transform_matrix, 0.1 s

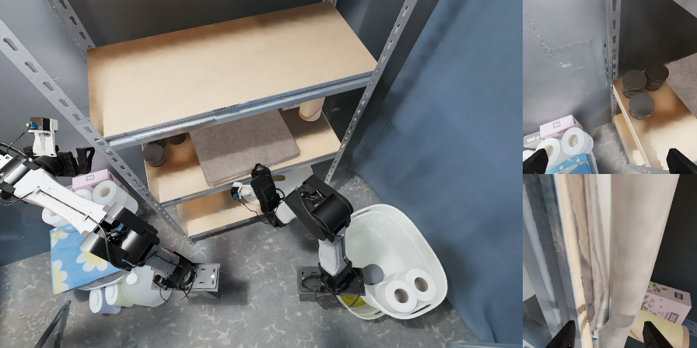R 367 7 649, 89 20 -41, 38 18 91, 55. L 275 508 917, 83 2 -55, 0 -100 -3, 95. Camera -123 -11 1549, 47 1 -88, 3 -100 0
right matrix: -0.250 0.380 0.890 0.367 0.965 0.176 0.195 0.007 -0.082 0.908 -0.411 0.649; gripper: 0.055
left matrix: 0.552 0.000 0.834 0.275 -0.027 -0.999 0.018 0.508 0.833 -0.032 -0.552 0.917; gripper: 0.095

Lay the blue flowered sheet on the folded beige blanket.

right matrix: -0.309 0.357 0.881 0.354 0.951 0.120 0.285 0.020 -0.004 0.926 -0.377 0.668; gripper: 0.056
left matrix: 0.552 -0.001 0.834 0.275 -0.028 -0.999 0.018 0.508 0.834 -0.033 -0.551 0.917
